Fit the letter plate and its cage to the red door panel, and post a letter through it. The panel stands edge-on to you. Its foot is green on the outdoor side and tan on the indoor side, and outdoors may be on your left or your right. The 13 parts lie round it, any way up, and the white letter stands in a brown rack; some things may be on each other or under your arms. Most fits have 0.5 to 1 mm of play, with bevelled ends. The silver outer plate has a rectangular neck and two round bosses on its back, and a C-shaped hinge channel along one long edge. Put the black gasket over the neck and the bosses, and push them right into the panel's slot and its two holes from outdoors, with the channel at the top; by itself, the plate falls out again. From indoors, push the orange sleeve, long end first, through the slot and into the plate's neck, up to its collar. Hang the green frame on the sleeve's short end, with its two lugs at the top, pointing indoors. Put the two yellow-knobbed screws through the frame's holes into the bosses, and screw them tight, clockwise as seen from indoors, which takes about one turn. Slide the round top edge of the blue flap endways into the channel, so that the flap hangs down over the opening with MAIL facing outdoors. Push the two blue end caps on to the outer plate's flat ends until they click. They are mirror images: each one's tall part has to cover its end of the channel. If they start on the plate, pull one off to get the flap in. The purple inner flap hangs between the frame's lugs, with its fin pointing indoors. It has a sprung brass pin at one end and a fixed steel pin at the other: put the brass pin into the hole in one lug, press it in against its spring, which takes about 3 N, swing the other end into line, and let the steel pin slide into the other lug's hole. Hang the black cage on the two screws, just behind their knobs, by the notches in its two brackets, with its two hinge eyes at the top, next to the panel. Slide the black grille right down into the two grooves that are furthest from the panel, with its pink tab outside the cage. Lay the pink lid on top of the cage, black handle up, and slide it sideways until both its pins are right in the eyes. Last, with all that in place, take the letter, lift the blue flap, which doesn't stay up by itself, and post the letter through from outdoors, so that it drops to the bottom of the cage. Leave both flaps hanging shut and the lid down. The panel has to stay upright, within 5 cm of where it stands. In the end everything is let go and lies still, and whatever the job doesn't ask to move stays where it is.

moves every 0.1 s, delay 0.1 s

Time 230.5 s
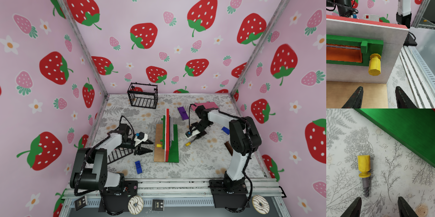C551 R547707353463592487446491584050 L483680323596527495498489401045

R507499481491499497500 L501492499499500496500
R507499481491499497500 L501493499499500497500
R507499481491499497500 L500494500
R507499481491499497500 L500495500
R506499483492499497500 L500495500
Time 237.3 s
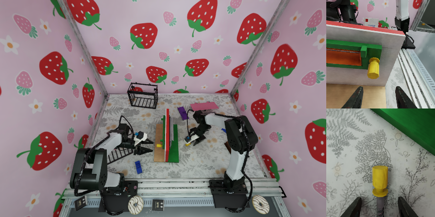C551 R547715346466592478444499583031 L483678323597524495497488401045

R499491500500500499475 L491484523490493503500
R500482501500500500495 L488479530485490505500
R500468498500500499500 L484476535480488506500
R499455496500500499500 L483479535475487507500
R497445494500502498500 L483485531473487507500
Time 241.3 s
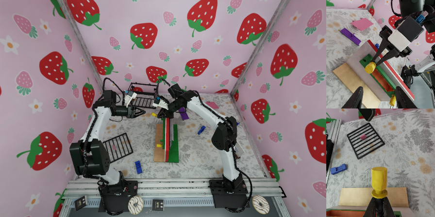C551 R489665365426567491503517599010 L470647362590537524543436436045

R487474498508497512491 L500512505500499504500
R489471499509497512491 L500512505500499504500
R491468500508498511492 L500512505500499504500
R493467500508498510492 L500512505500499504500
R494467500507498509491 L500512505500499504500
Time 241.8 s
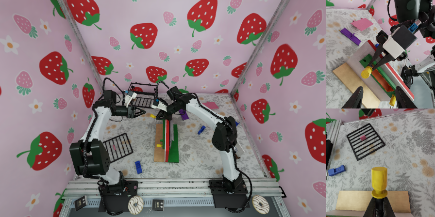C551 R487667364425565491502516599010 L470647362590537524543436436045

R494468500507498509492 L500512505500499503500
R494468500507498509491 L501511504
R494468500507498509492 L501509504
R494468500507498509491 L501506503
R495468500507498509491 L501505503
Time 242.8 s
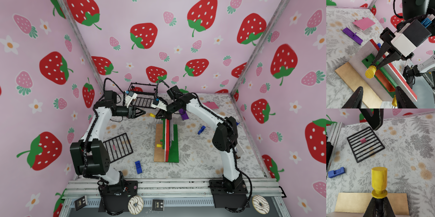C551 R486665364423563492501514599009 L470649362589538524545437437045

R497476499505498506492 L500506502
R497476499505498506492 L500506502
R497476499505498506492 L500505502
R497476499505498506492 L500505502
R497476499505498506492 L500505502
R497477499505498506492 L500505502
R497480500504499505492 L500505502
R497486501503499504492 L500505502
R498492502502500503492 L501505502
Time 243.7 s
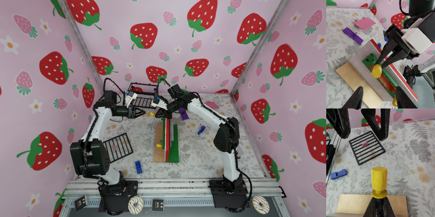C551 R486661364421561492500512599009 L470649363589539525545437437045

R498496502 L501504501
R498496502 L501502501
R499497501
R499498501
hold
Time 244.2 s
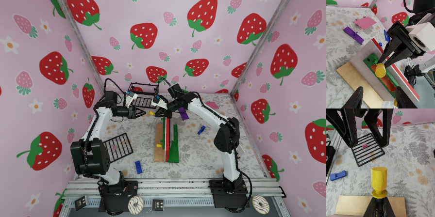C551 R485660364420560493499511599009 L470650363589539524545437437045

hold
hold
L500500499
hold
hold
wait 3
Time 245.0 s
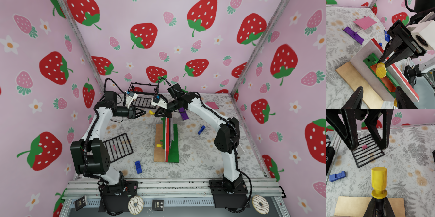C551 R485659364419559494499510599009 L470651363589539524545437437045

R501502500
R501502499
R501502499
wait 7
L504500500
L508502501
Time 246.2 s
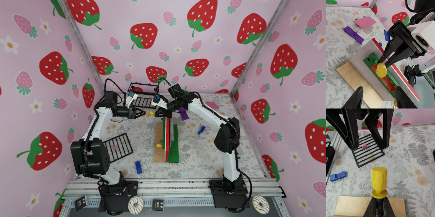C551 R485659364419559493499510599010 L470651363589539524545437437045

L512503502
L513502504501501500500
L513500505
L512499506
L512501506
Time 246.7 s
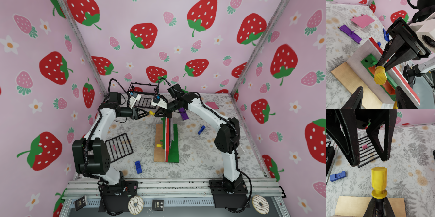C551 R485659364419559493499510599010 L474653363589539522543436437045

L510501506
L509500506
L508499506
L508498505502498500500
L508498505
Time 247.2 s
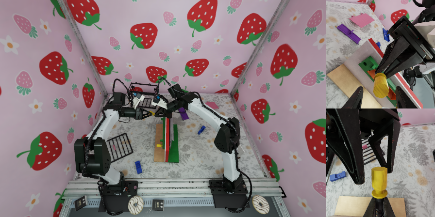C551 R485659364419559493499510599010 L479655364590539521543435437045

L506497505
L503495504
L501494504
L500495503
L500495502
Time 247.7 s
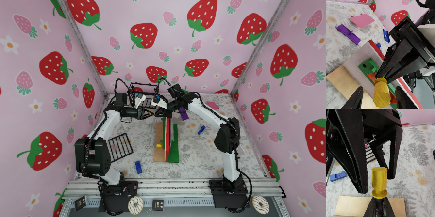C551 R485659364419559493499510599010 L480656365589539522544435438045

L500495502
L500495501
L500495501
L500495501
L500495501
L500495501
L501495501
L501497501
hold
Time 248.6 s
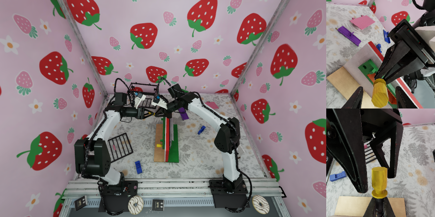C551 R485659364419559493499510599009 L480655365589539523544436437045

hold
hold
L500500501499501500466
L500500501499501500466
L500500500499501500481
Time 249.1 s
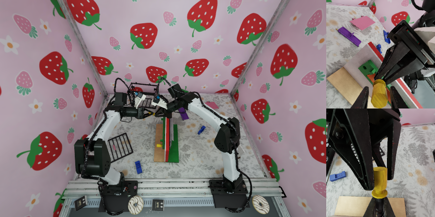C551 R485659364419559493499510599009 L480655365589539524544436437024

L500500500500501500492
L500500500500501500492
L500500501499501500492
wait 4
R500500501500500500540
R500501501500500499540
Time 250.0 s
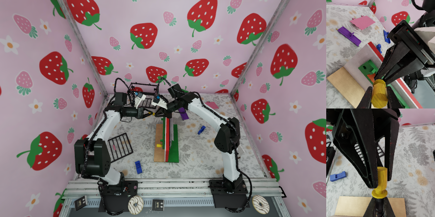C551 R485659364419559493499511599015 L480655365589539523544436437019

R500501501501500499529
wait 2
L501498500
hold
R505497501
R510493502
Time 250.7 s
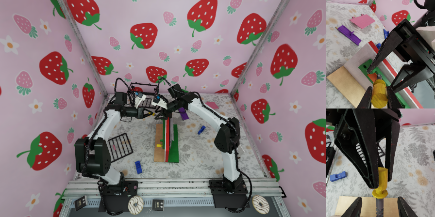C551 R485659364419559493499511599049 L480655365589540522544436438019

R520486502
R526478502
R528474503
R525474502
R515482498
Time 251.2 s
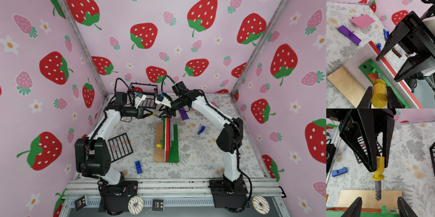C551 R492656365421561495501510600049 L480655365589540522544436437019

R507490495498498501500
R503495496498498501500
R502495497
R501496498
R501496499
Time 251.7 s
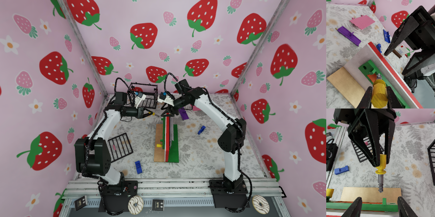C551 R494653364421561494500510600049 L480655365589539523544436437019

R501496500
R501496500
R501496500
R500496500
R500496500
R500496500
R501496500
R501497500
R501497500
hold
